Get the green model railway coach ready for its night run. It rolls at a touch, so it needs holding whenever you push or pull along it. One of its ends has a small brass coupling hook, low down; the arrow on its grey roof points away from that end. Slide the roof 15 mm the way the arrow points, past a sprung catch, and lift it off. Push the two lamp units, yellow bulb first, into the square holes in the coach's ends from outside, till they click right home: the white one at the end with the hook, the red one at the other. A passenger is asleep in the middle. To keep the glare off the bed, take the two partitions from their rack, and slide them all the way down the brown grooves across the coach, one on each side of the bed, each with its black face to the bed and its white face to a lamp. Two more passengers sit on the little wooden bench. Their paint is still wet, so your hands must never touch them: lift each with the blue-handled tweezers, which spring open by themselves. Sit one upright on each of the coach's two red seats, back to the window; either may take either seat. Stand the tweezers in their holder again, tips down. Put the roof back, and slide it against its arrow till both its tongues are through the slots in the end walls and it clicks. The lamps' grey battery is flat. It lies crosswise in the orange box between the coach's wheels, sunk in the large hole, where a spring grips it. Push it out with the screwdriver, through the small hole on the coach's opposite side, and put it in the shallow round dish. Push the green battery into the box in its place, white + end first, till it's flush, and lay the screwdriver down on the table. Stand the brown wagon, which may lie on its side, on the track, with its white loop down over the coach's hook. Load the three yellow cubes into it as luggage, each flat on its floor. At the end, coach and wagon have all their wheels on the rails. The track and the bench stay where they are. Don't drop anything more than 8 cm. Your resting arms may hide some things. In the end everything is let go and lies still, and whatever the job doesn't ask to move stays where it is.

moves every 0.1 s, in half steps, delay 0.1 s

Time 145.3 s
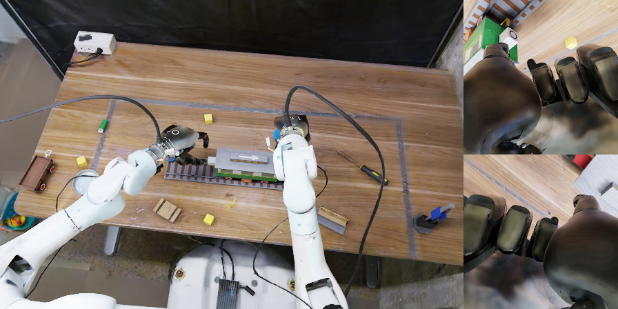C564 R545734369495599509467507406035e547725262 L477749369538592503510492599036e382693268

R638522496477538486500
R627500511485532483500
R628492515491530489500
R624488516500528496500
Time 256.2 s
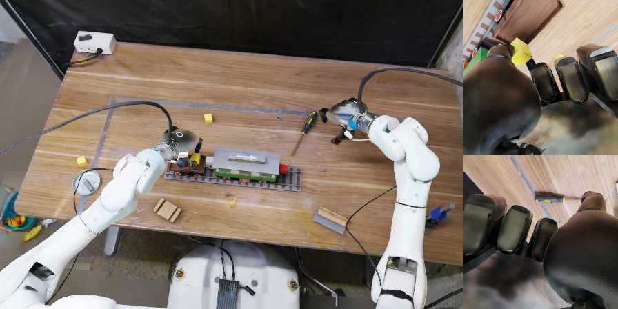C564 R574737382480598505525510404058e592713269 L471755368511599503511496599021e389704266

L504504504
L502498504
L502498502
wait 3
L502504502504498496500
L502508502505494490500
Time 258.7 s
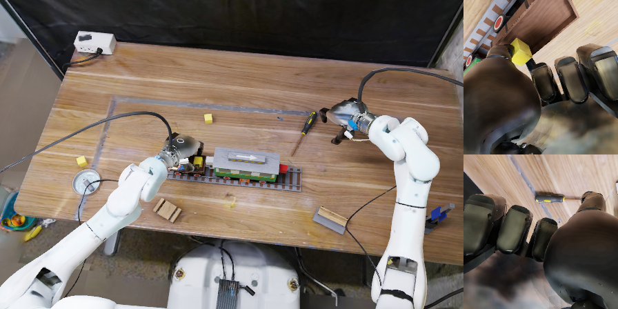C564 R574737382480598505525510404058e592713269 L472764369515599506507493599024e391708263

L500502498500500500510
hold
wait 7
L500472500
L500446500
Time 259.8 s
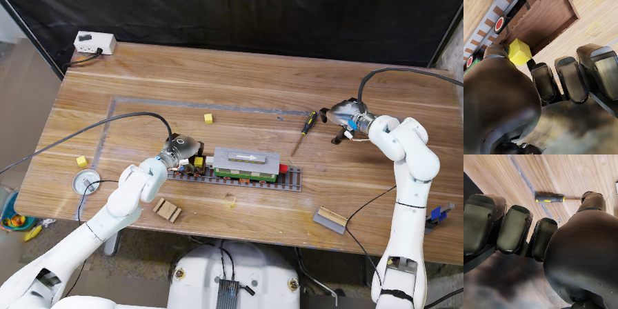C564 R574737382480598505525510404058e592713269 L472763369515599505507494600033e391707263

L498434504
L499438508
L502450518
L504456526
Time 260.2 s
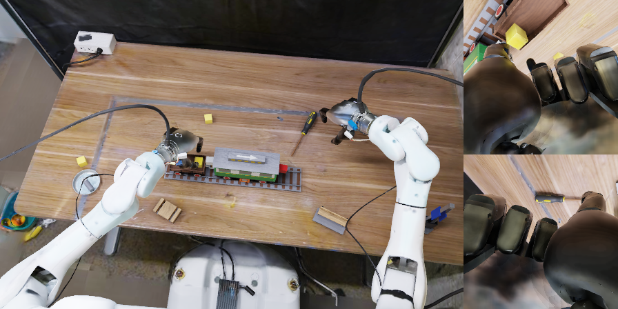C564 R574737382480598505525510404058e592713269 L472753369515599505508494600033e391706266

L513472557
L519486585500498502500
L524494612498498504500
L529492630498498504500
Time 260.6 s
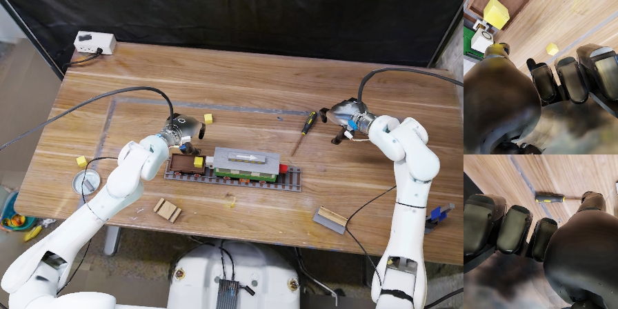C564 R574737382480598505525510404058e592713269 L475750383514599504507495600033e398706277

L530490640499498506500
L530490638499500506500
L526496620
L519504605500498504500
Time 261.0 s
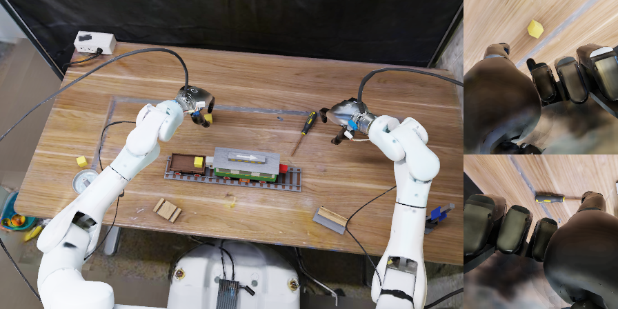C564 R574737382480598505525510404058e592713269 L481750408511599503507496600033e411703295

L510534569498498504510
L508558542498498502510
L499568516498498502505
L500564504
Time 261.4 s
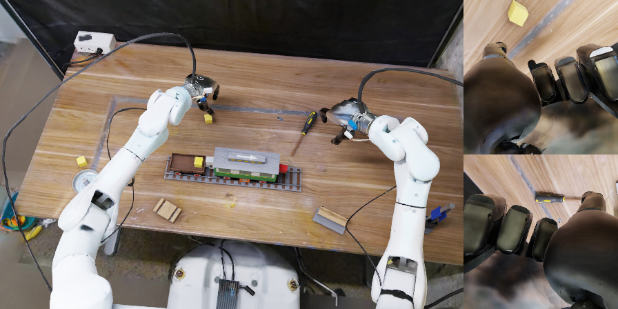C564 R574737382480598505525510404058e592713269 L483760418509600503506497600041e420700303

L500536500
L500516496
hold
hold
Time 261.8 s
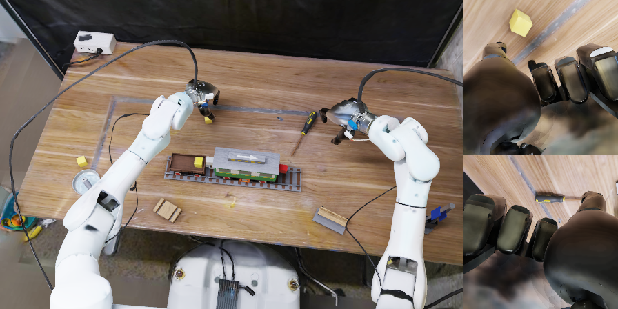C564 R574737382480598505525510404058e592713269 L483764418509600503506497600041e422702303

hold
L494518501500494500500
L486534501500486500500
L486544497498482500500
L488540495498484500500
L492532497498488500500
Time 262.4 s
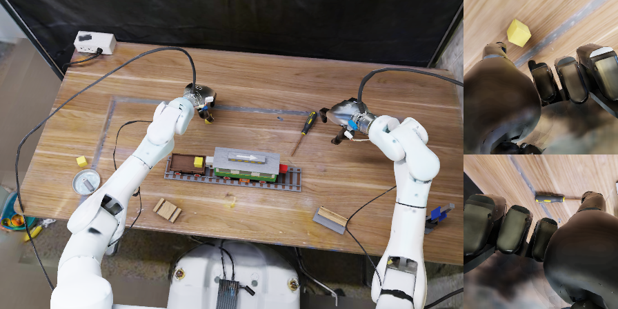C564 R574737382480598505525510404058e592713269 L480770418509600504495497600041e424704301

L492526497500490500500
L494516499500494500500
L496514496498494500500
L496514500
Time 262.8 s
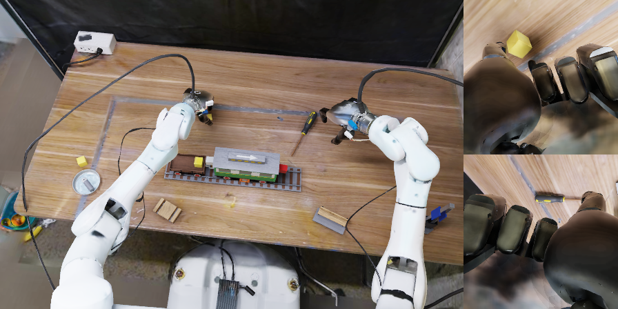C564 R574737382480598505525510404058e592713269 L479773418508600504490497599041e425706300

L496516498500494500500
L494518499500492500500
L496518498500494500500
L498510498
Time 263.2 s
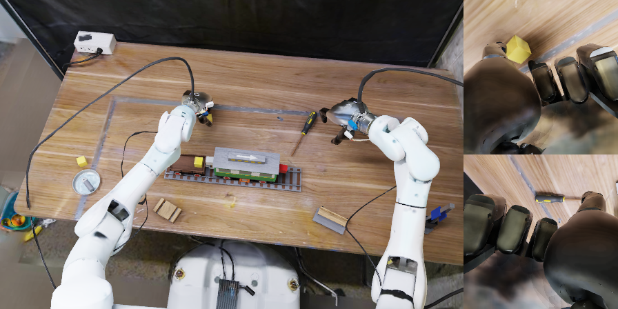C564 R574737382480598505525510404058e592713269 L478776418508600505486497599041e427707300

L498506498
L500502500498498500470
L500502500498498500470
L500500500500500500488
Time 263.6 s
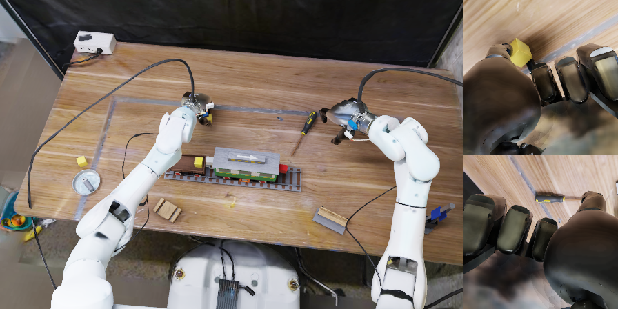C564 R574737382480598505525510404058e592713269 L478777418508600504485497599022e427707299

L498500500500500500494
L498500500500500500494
L500500500500500500494
L500500500500500500504
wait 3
L500472500
L500444500
L500406502
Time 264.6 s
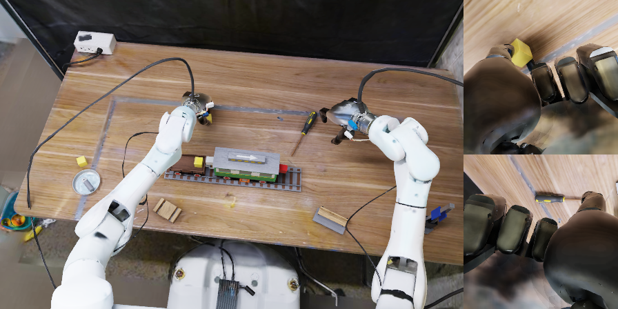C564 R574737382480598505525510404058e592713269 L478773417508600503485498599022e425706300

L500384502
L495392488504504498500
L491414469504506498500
L478454430502510500500
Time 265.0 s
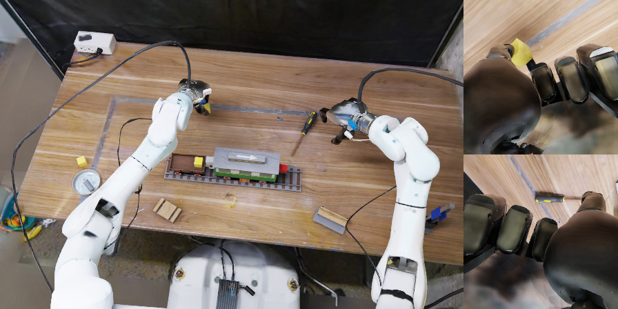C564 R574737382480598505525510404058e592713269 L476754414508600504487497599022e417705297

L473480400502516500500
L466498378500518500500
L463504371500518500500
L463504369500518500500
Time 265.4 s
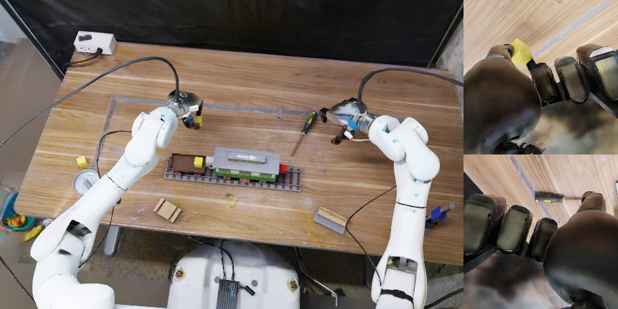C564 R574737382480598505525510404058e592713269 L470751393509600504498496600022e401705284

L463504371500518500500
L469506396500514500500
L475508420500510500500e444462437
L486522453500506500500e469478463
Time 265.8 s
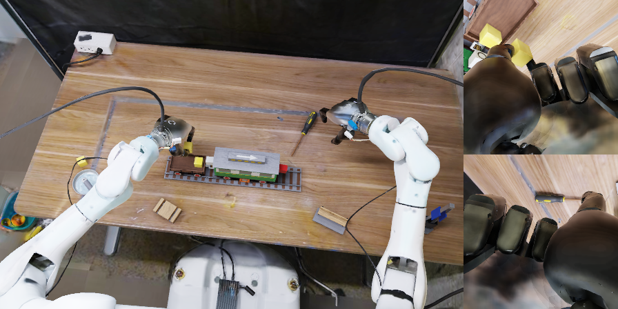C564 R574737382480598505525510404058e592713269 L464751372510599503508496600022e388701269

L490534479
L497526490
L498514496
hold
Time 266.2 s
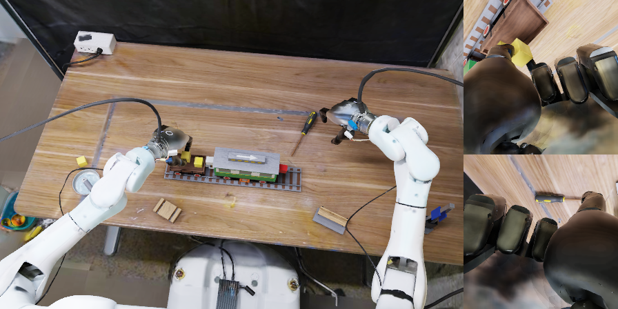C564 R574737382480598505525510404058e592713269 L463756370509600503509496599022e385699265

hold
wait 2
L502506500503498492500
L502512500505496486500
L498526496501496490500
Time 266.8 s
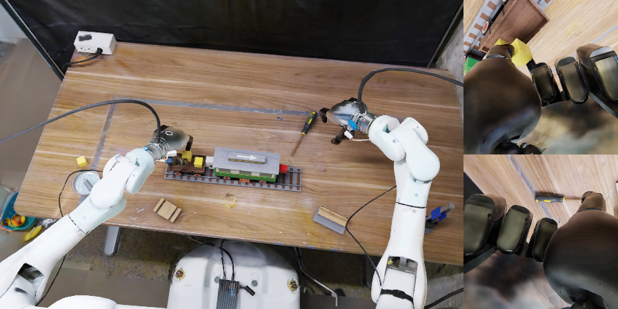C564 R574737382480598505525510404058e592713269 L464756370515599506508493599022e385700264

L496530496
L498524498
L500516498
L500514498
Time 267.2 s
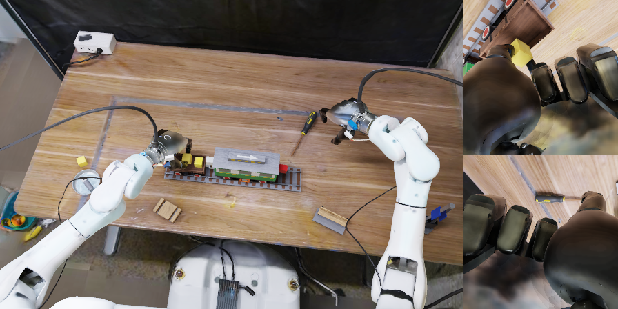C564 R574737382480598505525510404058e592713269 L463760370516599506507493600022e386701262

L500514498
L500516498
L502518498
L500516498
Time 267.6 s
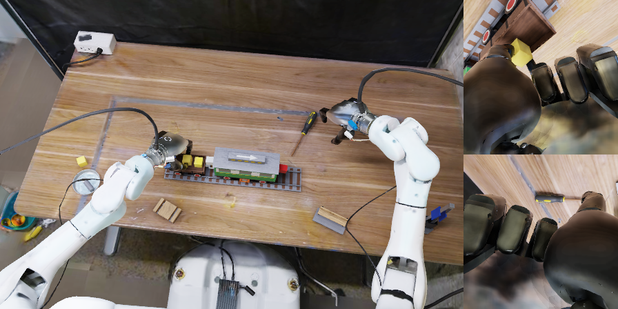C564 R574737382480598505525510404058e592713269 L463763370516599506507493600022e386702261

L500510498
L500504500
hold
hold
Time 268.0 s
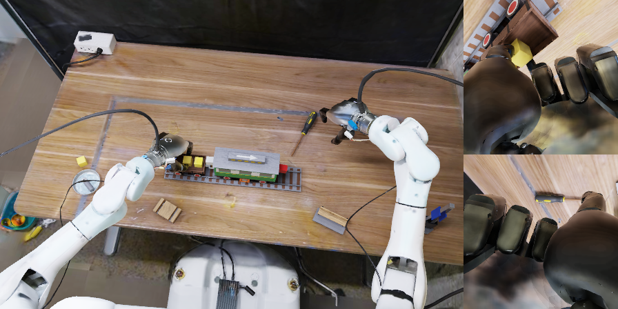C564 R574737382480598505525510404058e592713269 L464764370516599505507493600022e387703261

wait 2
L500500500500500500517
L500500500500500500517
L500500500500500500510
hold
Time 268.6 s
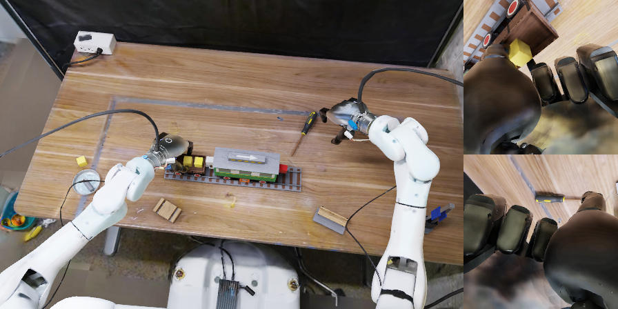C564 R574737382480598505525510404058e592713269 L464764370516599505507493600033e387703261

hold
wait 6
L500476500
L500450500
L496444502
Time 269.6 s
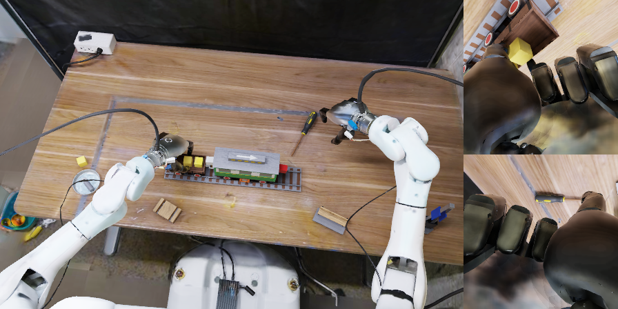C564 R574737382480598505525510404058e592713269 L464761369516599505507494600033e386702261

L494452504
L472474506500494500500
L450488506498490500500
L412500507496484500500
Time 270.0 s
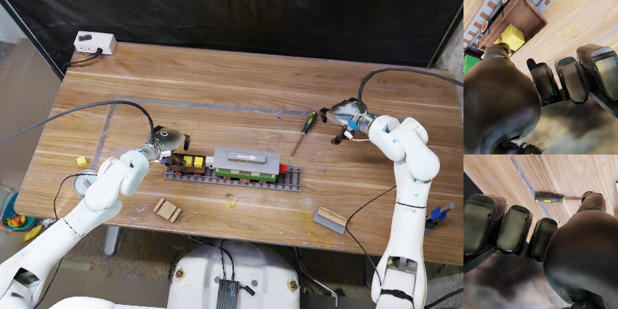C564 R574737382480598505525510404058e592713269 L459754370516599505504494600033e383698260

L387502512496480500500
L365502514496478502500
L361502514496478502500
L357502514496476502500
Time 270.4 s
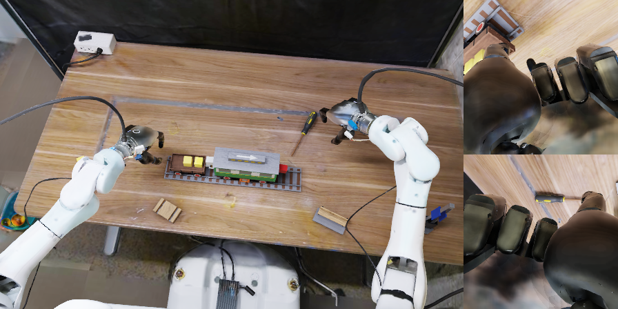C564 R574737382480598505525510404058e592713269 L436754373516599504491497600033e378691255

L359502512496476502500
L359502512496476502500
L359500512494476501500
L359500514494476501500
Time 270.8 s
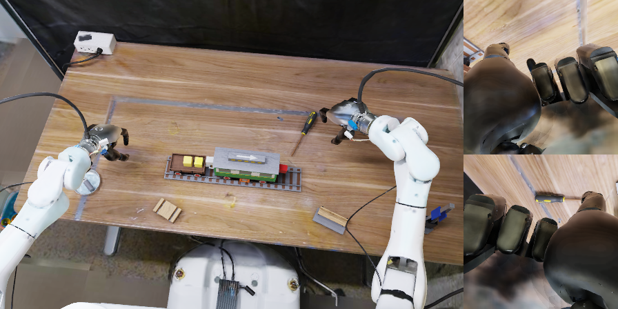C564 R574737382480598505525510404058e592713269 L410755375515599504475500597033e376687251

L359498514496476500500
L371500513496476500500e500502500
L378500510496478500500
L413512511498484500500
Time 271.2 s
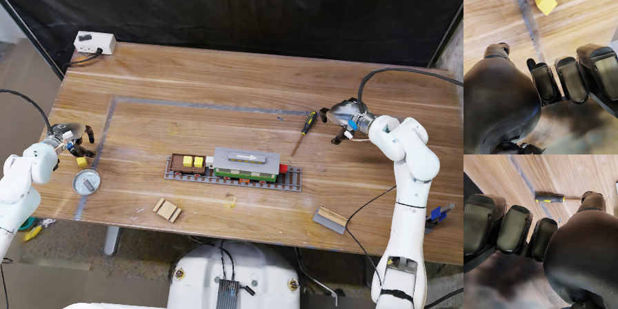C564 R574737382480598505525510404058e592713269 L385756377515599502460504592033e375686251

L439522509500490500500
L474540504
L490550501
L500534500
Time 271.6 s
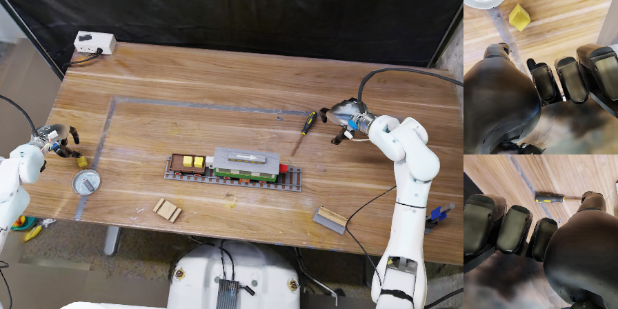C564 R574737382480598505525510404058e592713269 L377762378514599503456503590033e376688252

L500512500
L500498504
L500498504
hold
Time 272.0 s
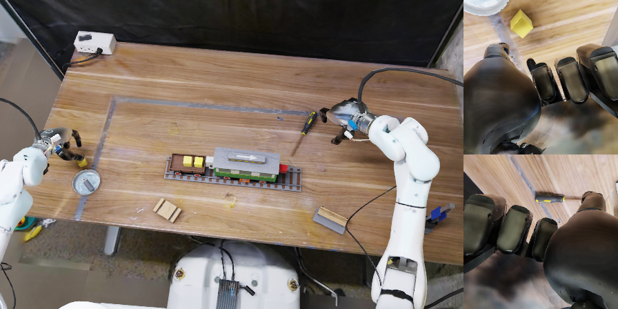C564 R574737382480598505525510404058e592713269 L377764378514599503457504590033e377689253

hold
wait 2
L494516497
L490534495
L489544491
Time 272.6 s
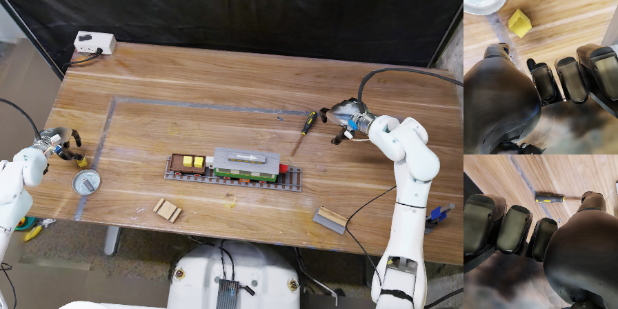C564 R574737382480598505525510404058e592713269 L376766378514599503456503590033e377690253

L491538493
L492528495
L494522497498502500500
L498514498
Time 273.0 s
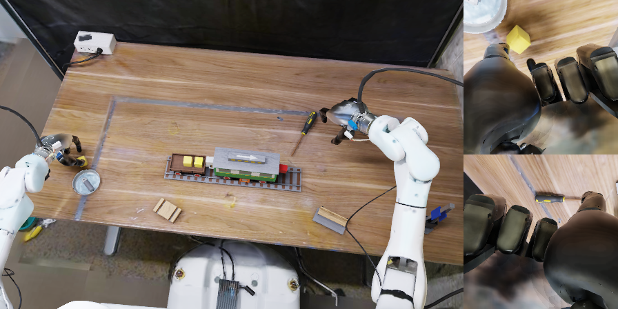C564 R574737382480598505525510404058e592713269 L374773377514599502457504590033e378691254

L498510500
L498512500
L496516498
L496516496
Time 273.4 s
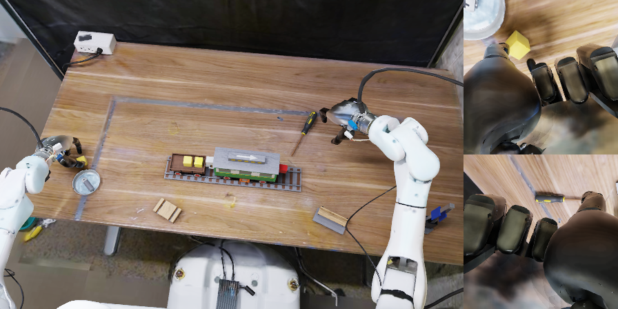C564 R574737382480598505525510404058e592713269 L374775377514599502457504590033e378692254

L496514496
L498508498
hold
L502500502500500500478
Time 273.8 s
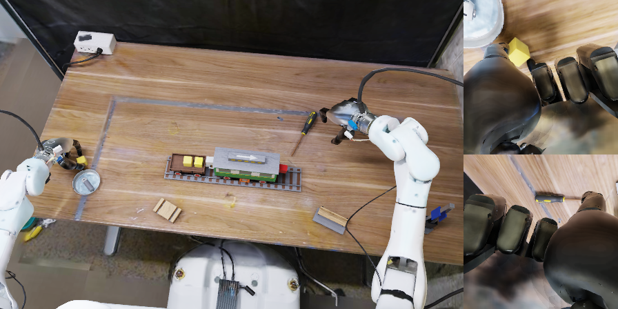C564 R574737382480598505525510404058e592713269 L373777376514599502457504590033e379693255

L502500500500500500478
L502500500500500500491
L500500500500500500495
L500500500500500500495
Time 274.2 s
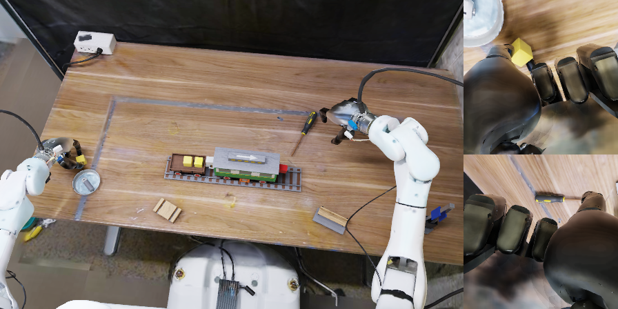C564 R574737382480598505525510404058e592713269 L373777377514599502457504590022e378692254

L500500500500500500495
L500500500500500500505
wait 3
L502472500
L506444499
L528436500502506500500
L552446498502512500500
L593468490500520500500
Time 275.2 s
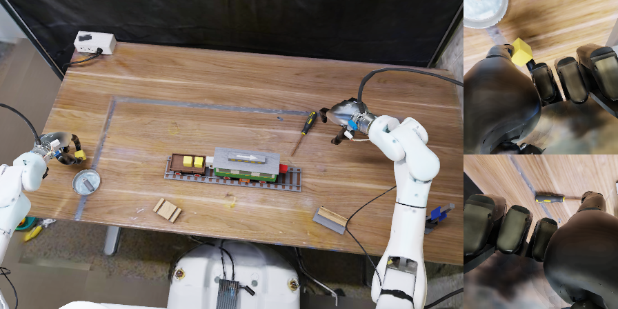C564 R574737382480598505525510404058e592713269 L378767377515599502460504592022e377689252

L620476490500524500500
L639482488500526500500
L644484490500526500500
L650484489500528500500
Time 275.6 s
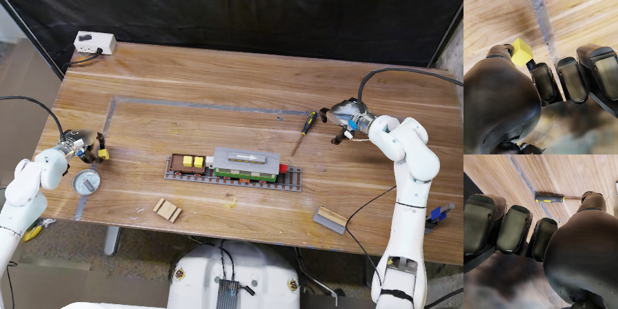C564 R574737382480598505525510404058e592713269 L403763375515599500476504597022e376689252

L648478491500528500500
L648476491502528500500
L648476493502528498500
L646478494502528498500
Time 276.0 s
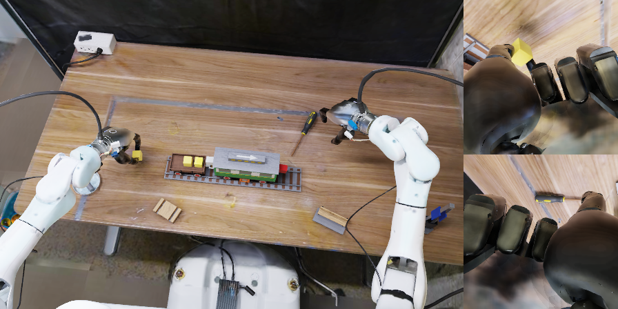C564 R574737382480598505525510404058e592713269 L431759372514599497494504600022e379691257

L642478494502526498500
L614480496502520498500
L586484499502516498500
L542490500500508500500
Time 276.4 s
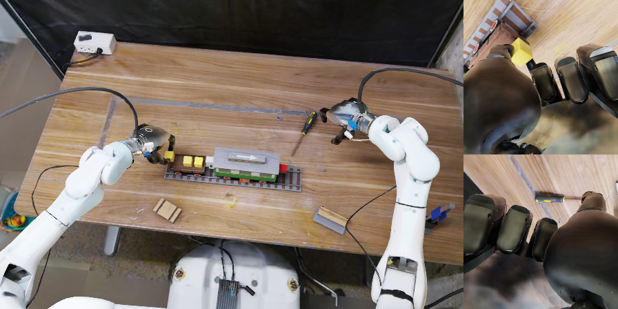C564 R574737382480598505525510404058e592713269 L453756371515599496508503600022e382696263

L516494501
L502496502
hold
hold
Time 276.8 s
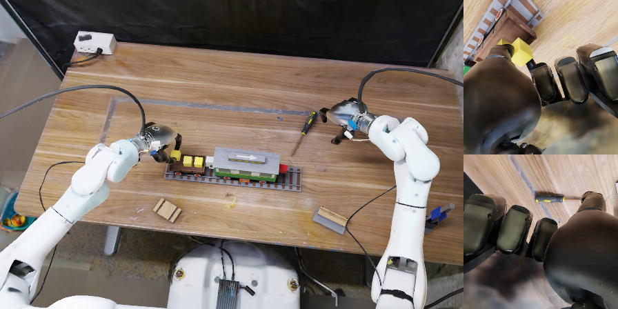C564 R574737382480598505525510404058e592713269 L455756371515599495510503599022e383697264

hold
L502514498502494498500
L504524496501490494500
L505528490499492494500
L503526492
L502522496
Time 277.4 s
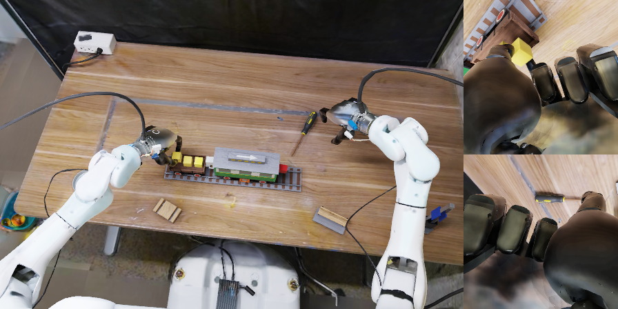C564 R574737382480598505525510404058e592713269 L456759371517598498505501600022e384699262

L500522496
L498520498
L498520498
L500520498
